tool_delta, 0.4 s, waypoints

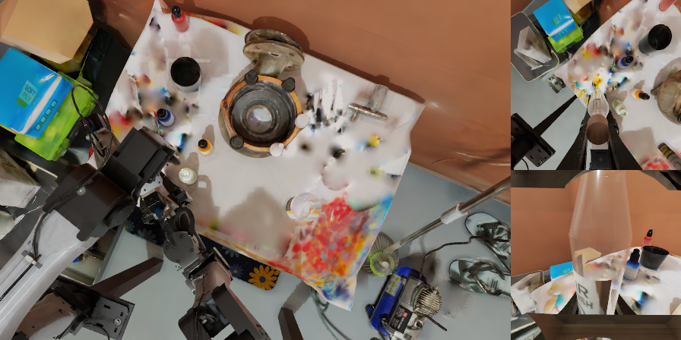R -218 913 78, -50 6 86, 86 -1 51, 40. L -217 770 75, -16 94 29, 88 1 47, 25. Camera 972, 1 100 10, 100 -1 0

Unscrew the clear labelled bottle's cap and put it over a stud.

R500500500500500500495 L506501494501505499494
